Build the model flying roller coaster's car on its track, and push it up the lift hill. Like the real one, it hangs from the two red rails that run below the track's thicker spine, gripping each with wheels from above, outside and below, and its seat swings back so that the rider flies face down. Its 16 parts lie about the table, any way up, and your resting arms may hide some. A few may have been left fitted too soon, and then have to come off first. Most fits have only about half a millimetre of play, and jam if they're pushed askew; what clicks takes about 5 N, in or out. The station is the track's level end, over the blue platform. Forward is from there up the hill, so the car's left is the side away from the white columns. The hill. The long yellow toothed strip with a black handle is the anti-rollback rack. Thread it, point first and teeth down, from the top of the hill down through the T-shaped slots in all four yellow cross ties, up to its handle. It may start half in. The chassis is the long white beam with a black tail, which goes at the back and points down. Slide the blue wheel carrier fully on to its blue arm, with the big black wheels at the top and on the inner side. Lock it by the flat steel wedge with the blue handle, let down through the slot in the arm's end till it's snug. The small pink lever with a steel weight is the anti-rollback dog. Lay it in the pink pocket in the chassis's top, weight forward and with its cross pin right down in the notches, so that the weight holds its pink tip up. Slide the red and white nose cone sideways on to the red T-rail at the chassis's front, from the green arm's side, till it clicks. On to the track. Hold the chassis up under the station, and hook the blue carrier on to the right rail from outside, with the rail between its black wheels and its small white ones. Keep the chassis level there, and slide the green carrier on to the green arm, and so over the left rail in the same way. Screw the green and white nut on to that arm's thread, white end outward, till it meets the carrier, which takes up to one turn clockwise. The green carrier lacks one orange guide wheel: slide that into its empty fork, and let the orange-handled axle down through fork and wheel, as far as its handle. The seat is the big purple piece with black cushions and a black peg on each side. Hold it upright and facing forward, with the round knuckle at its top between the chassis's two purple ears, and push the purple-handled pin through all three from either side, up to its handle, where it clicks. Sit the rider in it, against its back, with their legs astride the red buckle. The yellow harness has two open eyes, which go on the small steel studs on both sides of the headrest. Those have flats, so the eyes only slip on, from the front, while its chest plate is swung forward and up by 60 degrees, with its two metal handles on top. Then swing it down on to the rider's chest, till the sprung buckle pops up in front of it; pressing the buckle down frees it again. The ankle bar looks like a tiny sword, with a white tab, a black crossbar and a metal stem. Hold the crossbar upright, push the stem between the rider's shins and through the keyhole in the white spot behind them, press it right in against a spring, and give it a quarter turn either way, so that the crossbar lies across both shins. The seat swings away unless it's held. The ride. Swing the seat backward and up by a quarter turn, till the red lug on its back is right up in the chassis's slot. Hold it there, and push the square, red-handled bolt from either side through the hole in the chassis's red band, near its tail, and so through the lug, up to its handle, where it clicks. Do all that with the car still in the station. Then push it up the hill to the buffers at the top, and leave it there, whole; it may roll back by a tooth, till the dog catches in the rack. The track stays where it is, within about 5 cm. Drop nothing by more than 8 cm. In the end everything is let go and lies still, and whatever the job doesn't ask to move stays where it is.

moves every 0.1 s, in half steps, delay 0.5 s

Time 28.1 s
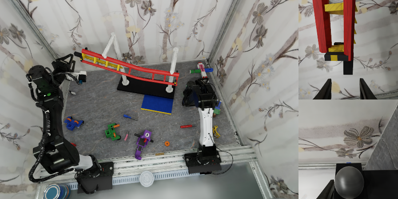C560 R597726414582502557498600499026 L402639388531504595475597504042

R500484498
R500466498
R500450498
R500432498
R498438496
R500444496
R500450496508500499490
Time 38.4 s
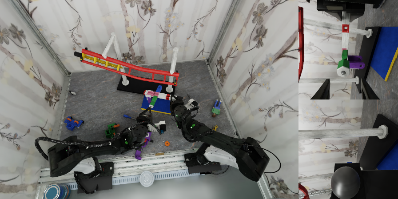C560 R528693361484524596507597477020 L496692340536518592510597477046

L503500512500500498500
L506502525498500496500
L506502523
L506500527
L506500525499502494500
L508500527499502494500
L504502518499504494500
L505500516497504494500
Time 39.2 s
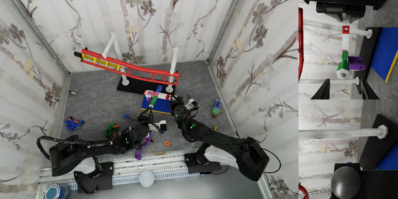C560 R528693361484524596507597477020 L497692341536518592510597477046

L505498516497504494500
L506500521497502494500
L506504523497502494500
L504506518497502494500
L501504512497502494500
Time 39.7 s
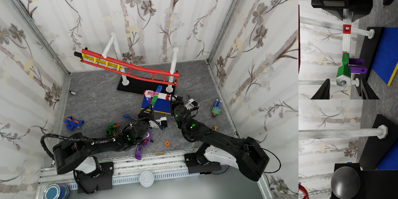C560 R528693361484524596507597477020 L498693345535518592512597477046

L501500508499502494500
L501498506499502494500
L499500506
L499500506
L499502506
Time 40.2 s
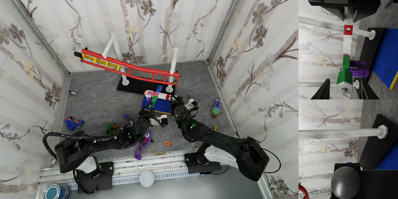C560 R528693361484524596507597477020 L499693348536518592513596476046

L499502506
L497502506
L497502506
L497502506
L497502506
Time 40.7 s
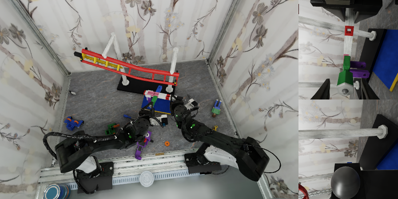C560 R528693361484524596507597477020 L499692348536517592514596477046

L498502504
hold
hold
hold
hold
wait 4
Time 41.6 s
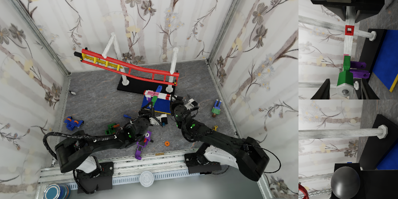C560 R528693361484524596507597477020 L499693349537517591515596476046

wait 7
L498502504
L497502508500498502500
L497502506
hold
hold
hold
hold
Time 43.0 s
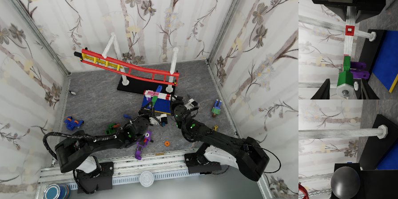C560 R528693361484524596507597477020 L499693349537517591516596476046

hold
L504502500
hold
hold
L504502500
L504502500
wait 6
L502500500500500502465
L500502498500500502465
L500502498498500502481
L500502498500500502488
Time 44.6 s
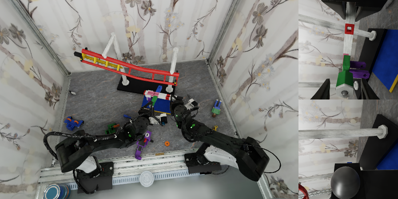C560 R528693361484524596507597477020 L499693350536517592516596475046

L500502500500500500488
L498502500500500500488
L498500498
L499500494
L499500494487494467490
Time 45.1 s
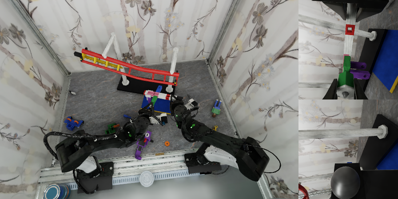C560 R528693361484524596507597477020 L499693350536518592515596475024

L496500496474488433490
L494500497462482406490
L496500498457480392490
L496500498454478384490
L496500496452478379490
L496500496452478379490
L496502496452478379490
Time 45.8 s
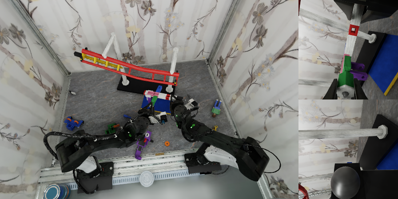C560 R528693361484524596507597477020 L499693350536518592536588469024

L496500496451478377490
L496500496451476377490
L496500496451476377490
L496500496453478377490
L496500496453478377490
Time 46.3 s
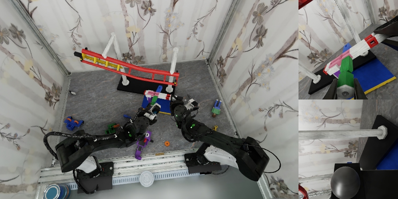C560 R528693361485524596508597476020 L499692350536517592585534460024

L498500496452478379490
L498498496453478377490
L498498496453478377490
L498498496453480377490
L498498496453480377490
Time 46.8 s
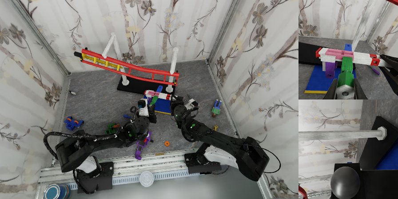C560 R528693361486525596508597476020 L498692350535518592587458475024

L498496496452480379490
L499496494452480379490
R496498500 L499496494466486411490
L499494494479492442490
L499494494489496469490
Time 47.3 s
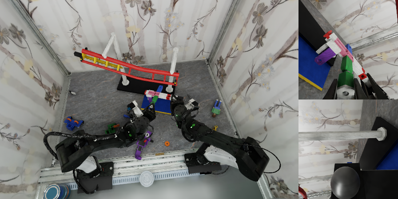C560 R529693362486525596508597476020 L498692350534518592537407505024

L498494496493500483490
L498494496497500492490
L498494496499502494490
L501494494
L499494494
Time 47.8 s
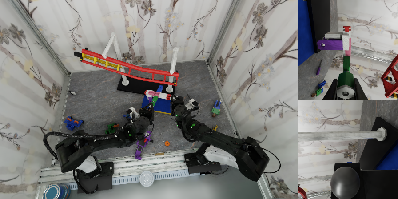C560 R529693362486525596508597476020 L498693350534519592490403524024

L501494494
L501494494
L501494494
L501494494
L499494494
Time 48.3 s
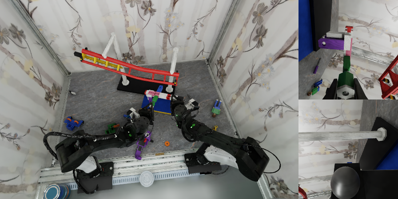C560 R529693362486524596508597476020 L498693350534519592485404525024

L498494496
L500498496
R500504498 L500502496
R500504498 L502504496
R500504498 L500504496
R500504498 L500504496
R500504498 L502504496
R500504498 L503504494
R500504498 L503504494
R500504498 L500504496
R500504498 L500504496
R500504498 L500504496
R500504498 L500504496498502502522
R500504498 L500504496498502502522
R504504500 L500504496498502502516
R518504506498508498490 L496502498
R520502506498510498490 L496502500
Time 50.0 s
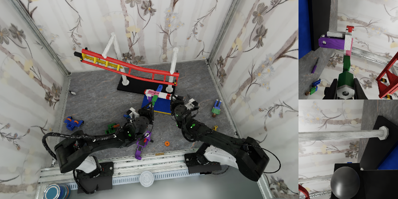C560 R528692362485523596506597477020 L497691350534518592484404525024

R520502506498510498490 L494502499
R520500506500510498490 L494500497
R521498508500510498490 L493500493
R519498508502510498490 L492500495516506542500
R519498508502510498490 L492500495533512583500
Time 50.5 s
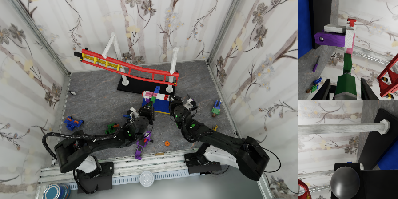C560 R525693361480524595507597477020 L498692350536519591484405526045

R519498508502510498490 L492500495546518618500
R521498508502512498490 L492500495554522637500
R521498508502510498490 L492500495557524648500
R521498508502510498490 L492500495559524652500
R521498508502512498490 L492500495561524656500
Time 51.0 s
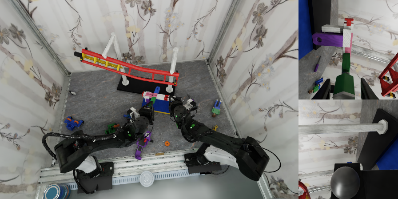C560 R525693360480525595507597476020 L498692350536519591497402521045

R519498508502510498490 L494502495561526656500
R519498508502510498490 L492502497560524658500
R521498508502512498490 L492502497562524658500
R519498508502510498490 L492504497562524658500
R521498508502512498490 L492504497562524658500
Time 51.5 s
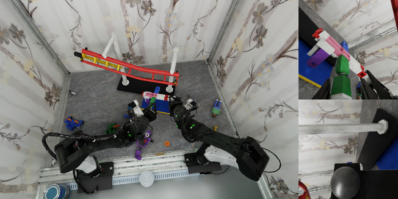C560 R525693360480525595507597476020 L499691349536518591570430486045

R521498508502512498490 L492506497561524656500
R521498508502512498490 L492506497561524656500
R521498508502512498490 L492508497561524656500
R521498508502512498490 L490508497561524656500
R519498508500510498490 L490508497544516614500
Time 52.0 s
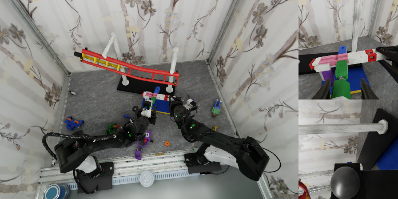C560 R525693360480525595507597476020 L499691349537518591592510461045

R516498505500508498490 L490508497528510573500
R512498505500506498490 L490508497515504539500
R510498505 L488510497508500521500
R510498505 L488510497505498512500
R510498503 L488510497501498508500
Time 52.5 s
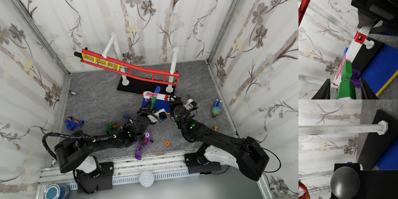C560 R526693361482525595507597476020 L499691349537518591531590470045

R508500503 L488510497
R508498505 L488508497
R508498503 L488510497
R508498505 L488510497
R508498503 L488510497
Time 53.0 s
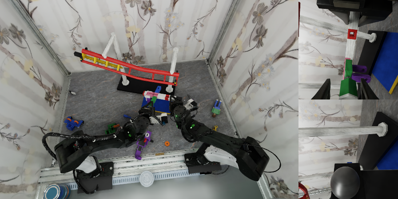C560 R527693361483525595507597476020 L499691349537518591517595474045

R508500503 L488510497
R508500503 L488510497
R508500503 L490508497
R508498503 L492504499
R508498503 L494498499
R508500503 L494496499
R508500503 L494496499
R506500503 L494498499
R506500503 L494498499
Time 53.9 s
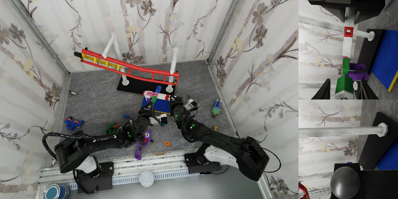C560 R527693361483524595507597476020 L499693349537519591515595474045

R506500503 L496498500
R506500503 L496498500
R506500503 L496498500
R506500503 L496498500
R504500502 L496498500
L496498500
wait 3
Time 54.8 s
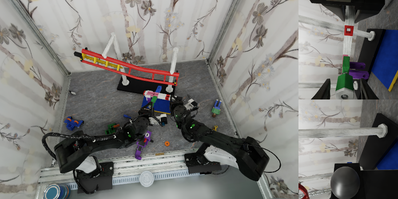C560 R527693361484525596507597476020 L498693349537519591515596474045

hold
hold
hold
hold
L500500500500500500466
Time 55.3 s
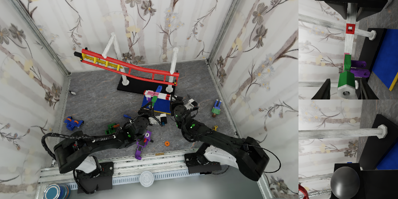C560 R528693361484525596507597476020 L498693349536519591515596475045

L500500500500500500466
L500500500500500500482
L500500500500500498488
L500500500500500500488
L500500500500500500488
L500500498
L499500494
L499500494487494465490
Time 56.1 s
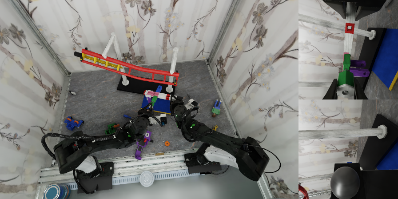C560 R528693361484525596507597476020 L498693349536519591515596475024

L498500496474486429490
L500498500463482400490
L500498500456478386490
L500498502453476377490
L500498500453476373490
L500498502451476371490
L500498502451476371490
L502498502451476369490
L502496502451476369490
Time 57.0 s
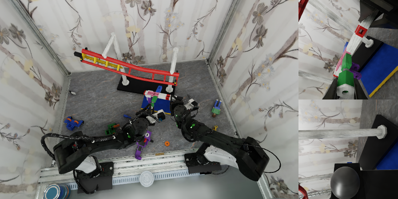C560 R528693361484525596508597476020 L498693348536518591554576463024

L502496502451476369490
L502496502451476369490
L502496502451476369490
L502496502451476371490
L502496502451476371490
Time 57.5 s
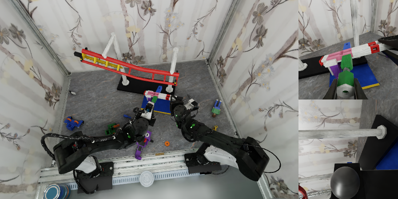C560 R528693361485525596508597476020 L498692348535518592593499464024

L502494502451476371490
L502494502464482406490
L502494502477488440490
L502496504489494469490
L502496504493496483490
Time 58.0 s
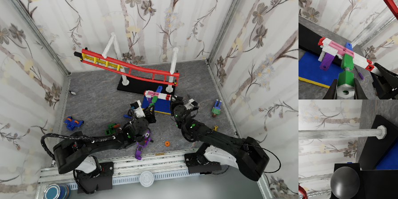C560 R528693361485525596508597476020 L497692348535519592567427489024

L502496504497498492490
L502496504
L502496504
L502496504
L502496504
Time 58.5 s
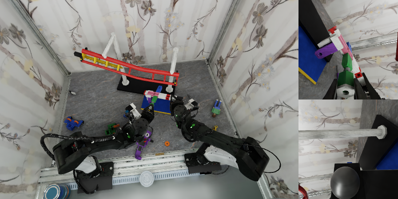C560 R528693361485525596508597476020 L497692348535519592535406506024

L502496504
L504496502
L504496502
L504496500
L504496502
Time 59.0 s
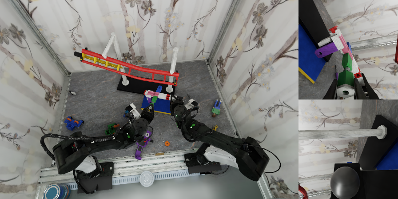C560 R528693361485525596508597476020 L497692348535519592533406507024

L504496502
L504496502
L504496500
L504496502
L504496502
L502496502
L504496502
L504496502
L504496500
L504496500
L504496502
L500496496
L499494492
L497494488
L495496484
L494498481
R500504498 L494502481
R500506498 L494504477
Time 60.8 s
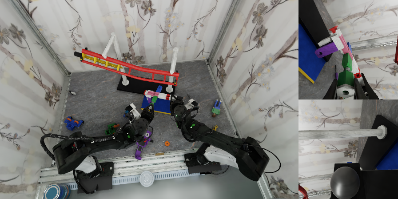C560 R528693361485524596507597476020 L497692348535519592533406507024

R500506498 L494506477
R500506498 L494506477
R500506498 L492506479
R500506498 L492508479
R500506498 L490510481
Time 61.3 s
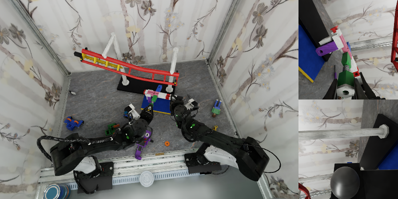C560 R528692361484524596506597477020 L496690346534518592532406507024

R502506498 L490510481
R502504498 L488512481
R502504500 L488512481
L489512485
L491514491
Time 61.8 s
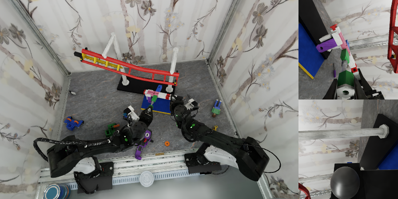C560 R528692361484524596506597477020 L496688342536517592531405506024

L494514495
L494516495
L494514495
L494514495
L494514495
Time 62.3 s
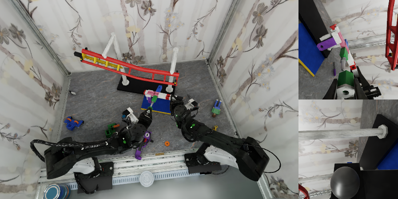C560 R528693361485524596506597476020 L495688340535517592531405506024

L494514495
L496514496
L496512496
L498506496
L498504498
L500504498
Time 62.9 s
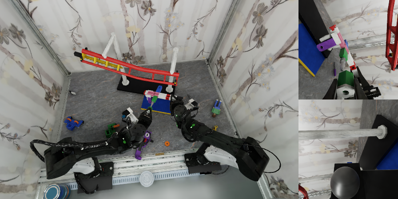C560 R528693361485525596507597476020 L494688340535518592532405506024

L500504498
L498504498
hold
L500504498
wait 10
L472514502491504511490
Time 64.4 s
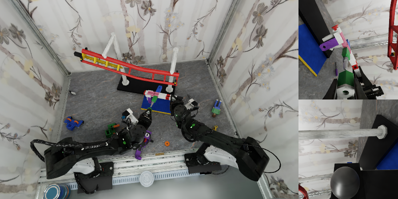C560 R528693361484525596507597476020 L494690339535519592533406507024

L444526501482510523490
L444526499482512523490
L438534503478514526490
L440552501473518534490
L444558501473518536490
L438558501471520536490
L438558499469524535490
L442554499471524534490
L440554497471526532490
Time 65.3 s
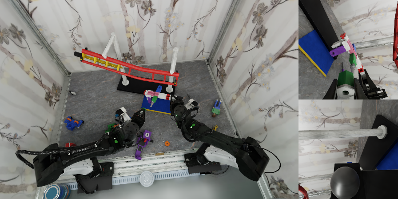C560 R528693361484525596507597476020 L483692340535530589542410514024

L442556499469530531490
L446548501471528528490
L446544501471530528490
L449534504472532526490
L453524510476530522490
